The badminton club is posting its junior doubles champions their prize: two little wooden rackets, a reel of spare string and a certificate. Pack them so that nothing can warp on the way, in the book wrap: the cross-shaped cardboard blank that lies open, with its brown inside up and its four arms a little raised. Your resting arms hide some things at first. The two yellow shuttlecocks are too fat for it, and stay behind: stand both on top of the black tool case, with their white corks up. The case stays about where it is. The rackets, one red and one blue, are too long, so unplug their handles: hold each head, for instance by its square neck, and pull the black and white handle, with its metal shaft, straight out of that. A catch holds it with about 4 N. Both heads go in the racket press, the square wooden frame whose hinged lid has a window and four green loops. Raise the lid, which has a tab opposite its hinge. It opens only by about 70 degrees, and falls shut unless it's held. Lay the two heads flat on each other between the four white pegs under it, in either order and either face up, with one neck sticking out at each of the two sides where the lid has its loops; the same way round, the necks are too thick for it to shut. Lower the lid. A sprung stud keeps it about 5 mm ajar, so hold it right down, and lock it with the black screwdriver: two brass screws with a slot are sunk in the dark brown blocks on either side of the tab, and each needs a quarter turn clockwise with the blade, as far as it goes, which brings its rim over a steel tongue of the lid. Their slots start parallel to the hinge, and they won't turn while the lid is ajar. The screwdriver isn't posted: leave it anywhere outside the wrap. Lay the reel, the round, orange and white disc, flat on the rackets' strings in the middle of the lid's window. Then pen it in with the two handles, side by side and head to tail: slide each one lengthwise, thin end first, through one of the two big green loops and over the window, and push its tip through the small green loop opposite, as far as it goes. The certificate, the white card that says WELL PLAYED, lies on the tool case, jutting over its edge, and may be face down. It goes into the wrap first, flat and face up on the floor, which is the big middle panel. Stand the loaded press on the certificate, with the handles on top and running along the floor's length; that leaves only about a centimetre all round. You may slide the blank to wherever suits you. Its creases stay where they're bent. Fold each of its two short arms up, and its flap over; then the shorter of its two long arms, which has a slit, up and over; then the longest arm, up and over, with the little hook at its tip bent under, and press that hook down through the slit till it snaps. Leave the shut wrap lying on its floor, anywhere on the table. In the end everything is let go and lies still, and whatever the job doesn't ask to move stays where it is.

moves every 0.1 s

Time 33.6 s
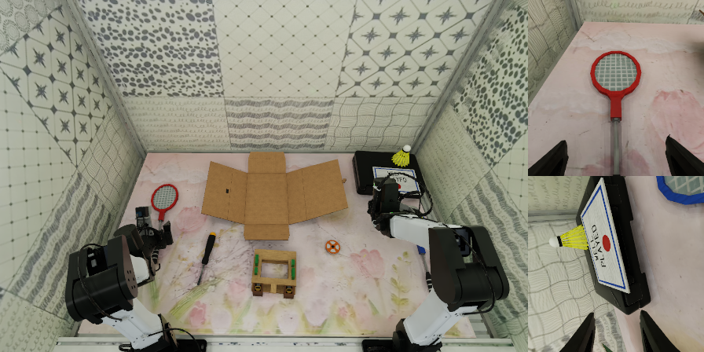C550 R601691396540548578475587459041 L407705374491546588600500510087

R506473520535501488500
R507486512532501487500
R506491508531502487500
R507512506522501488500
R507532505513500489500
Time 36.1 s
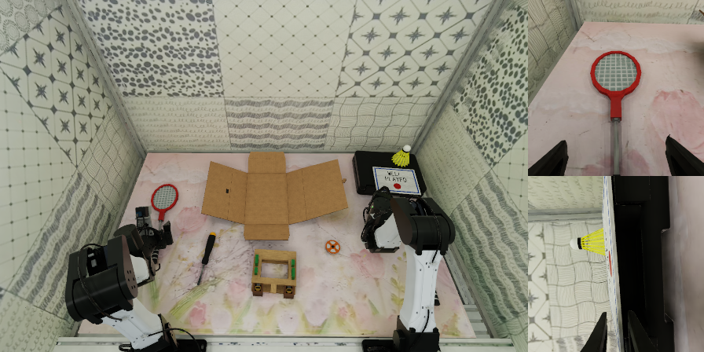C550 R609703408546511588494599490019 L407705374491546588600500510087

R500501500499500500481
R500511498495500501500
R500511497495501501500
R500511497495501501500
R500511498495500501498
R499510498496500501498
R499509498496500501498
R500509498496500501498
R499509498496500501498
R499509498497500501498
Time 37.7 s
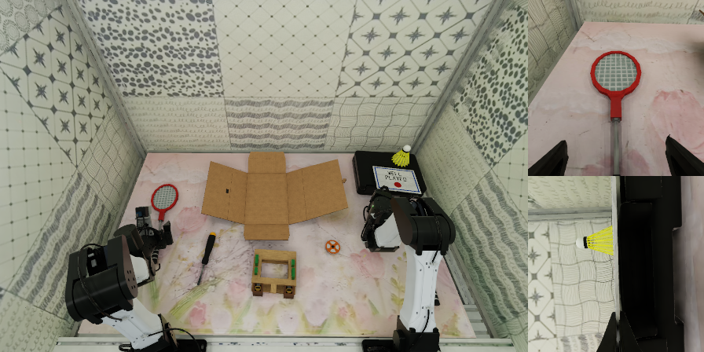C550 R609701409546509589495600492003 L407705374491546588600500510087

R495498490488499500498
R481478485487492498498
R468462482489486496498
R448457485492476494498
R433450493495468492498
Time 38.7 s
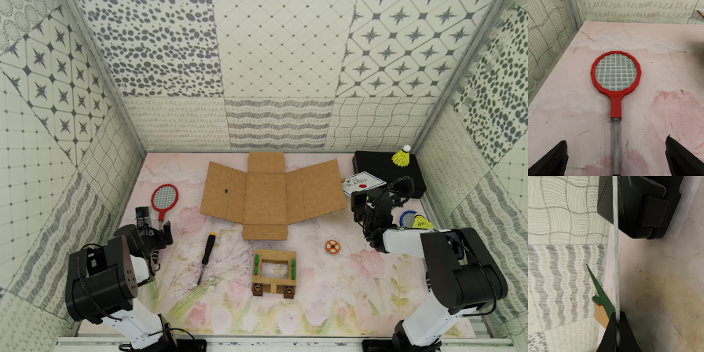C550 R573691395493543590518589459003 L407705374491546588600500510087

R410454502510451492498
R409454501511450493498
R412447506515452495498
R415449512518454496498
R417458513519455497498
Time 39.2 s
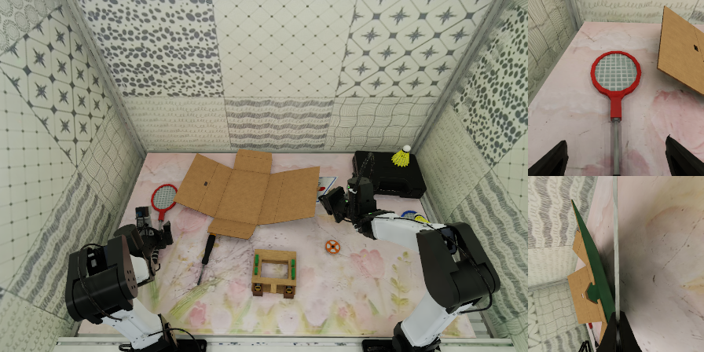C550 R543693390450556566543582463003 L407705374491546588600500510087

R421474512518457497498
R424482511517459499498
R427481521521464501498
R429477530525469504498
R446487527523477505497
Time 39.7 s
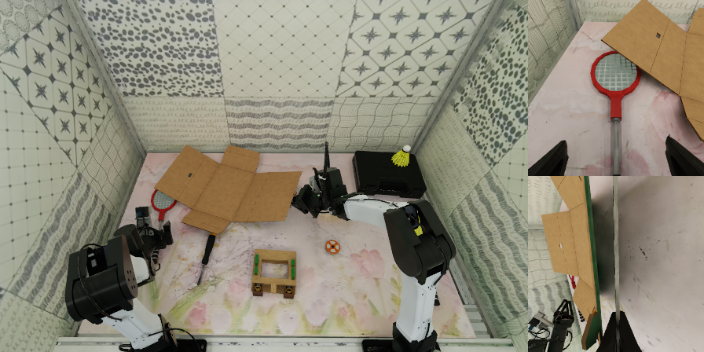C550 R521699391431560540557579479003 L407705374491546588600500510087

R462498521520484505498
R479502515517490504498
R485506512514493503498
R487501511512495503498
R489499509511496503498
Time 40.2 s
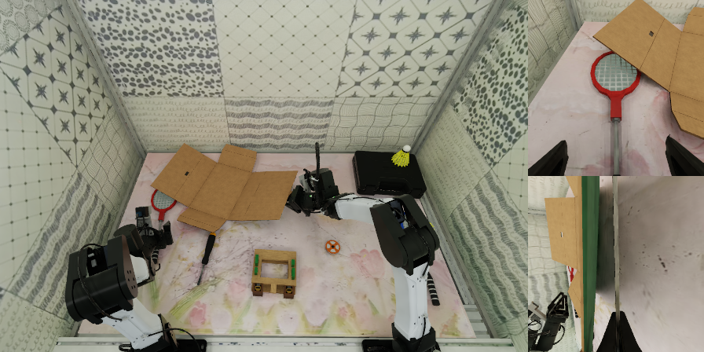C550 R514703394425555536557582492003 L407705374491546588600500510087

R490497508510497502498
R491497508509497502498
R491496508509497502498
R491496508509497502498
R491496508508497502498
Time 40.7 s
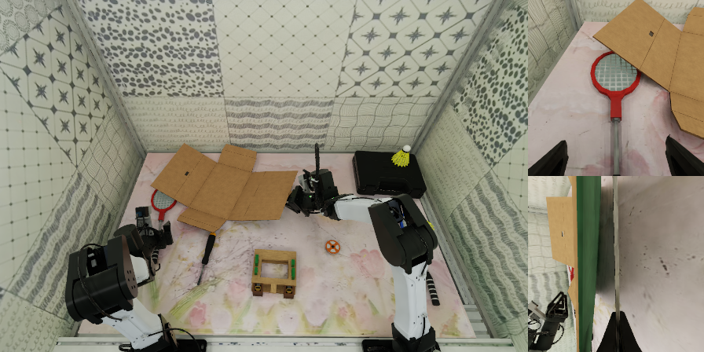C550 R513704395424554536556583494003 L407705374491546588600500510087

R492494507507498501498
R494494507507498501498
R494494507507499501498
R494494507507499501498
R495495506507499500498
R495495505506499500498
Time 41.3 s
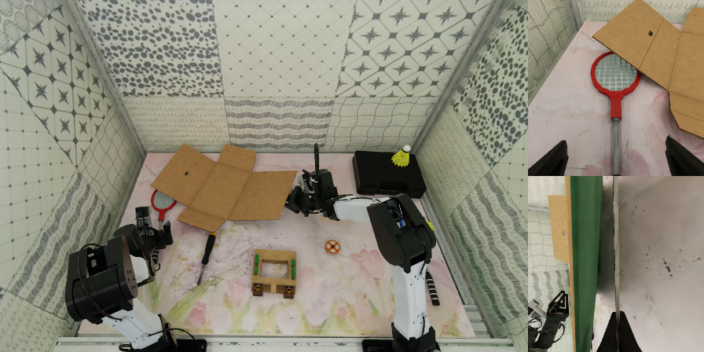C550 R513704395423553536555583495003 L407705374491546588600500510087

R496494505506499500498
R496494505506499500498
R500493502506498500498 L507503491490494486495
R503492500506498500498 L513506482480489473495
R513490496506497500498 L519486485478484464494
R522488492506497499498 L522472489478482460494
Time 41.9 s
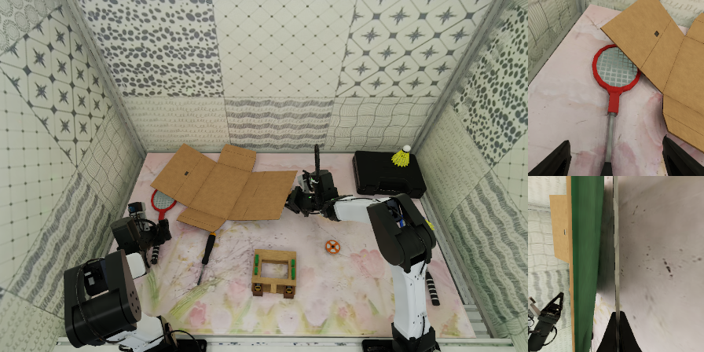C550 R513704394422552535554584496003 L408699373494556582596481520080

R535482488505498499498 L528478488475481456494
R544477484504498498498 L529490482472480453494
R550472486505499499498 L531501479470480451494
R551466488506499499498 L534501480472481451494
R550463490507500500498 L533505485474482452494
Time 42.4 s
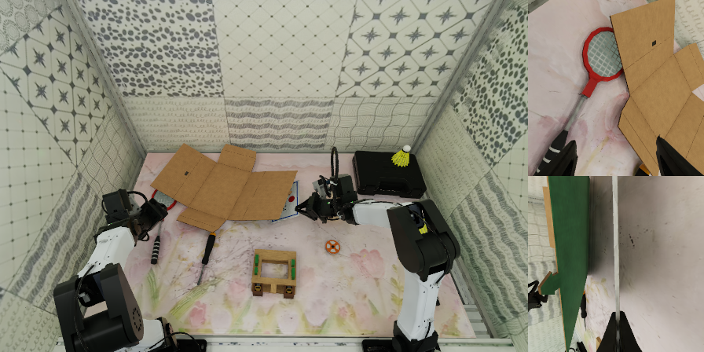C550 R528703386423555531557582494003 L414689373509573567568446549070

R549460490507500501498 L532511487475483454494
R547458490508499502498 L527517488477486461494
R546455490510499502498 L523518489481489468494
R544453490511498503498 L516510491488493478494
R543450490512498503498 L511503493493496486494
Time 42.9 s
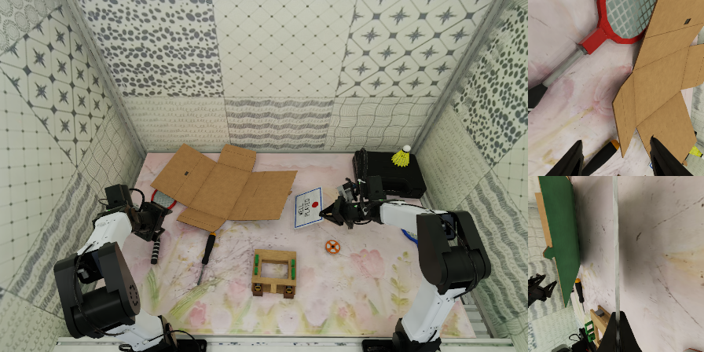C550 R547699378425559529558580485003 L420695371529580553537440571059

R539442493513497503498 L508498496497498492494
R536435494514498503498 L507497498498499495494
R525421500516497503498 L506498498499500496494
R517408507519497503498 L505498498499500497494
R509401511521496503498 L505498498499501497494
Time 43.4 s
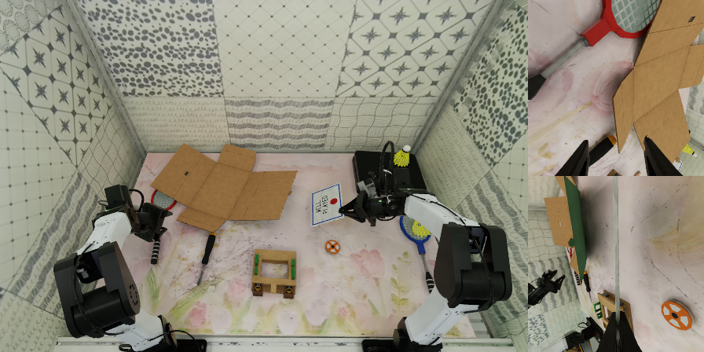C550 R559688374425560528557580482003 L421695371532579552533439572049

R507400510521497503498 L503498499499501498494
R507412507519498503498 L502498499500501499494
R506422505517498502498 L501500499500500500494
R505440503516498502498 L501501499500500500494
R504452503516499502498
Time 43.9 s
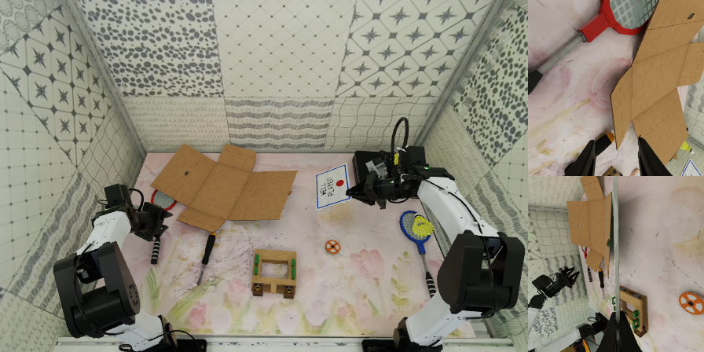C550 R560667377424558530557581488003 L422694371533579552532439572038

R503461503516499502498
R503462505517499502498
R504461506518499502498
R504461507518499502498
R503463507517499501498
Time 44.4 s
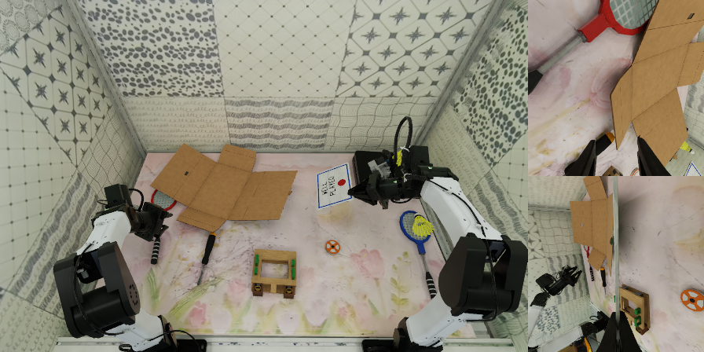C550 R561664376423556532556582489003 L422694371533579552532439572037

R501470508515499501498
R499480507511499500498
R500493505506500500498
R501500504
R501502502
